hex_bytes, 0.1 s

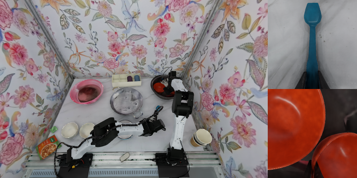R 316 823 658, 11 93 34, 83 -28 48, 6. L 150 856 381, 31 69 65, 89 3 -45, 19. Camera 872, 0 77 64, 100 0 0

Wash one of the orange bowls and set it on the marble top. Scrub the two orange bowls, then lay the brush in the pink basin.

8057F8800800800800FFF8197F97D48067F3809FFF
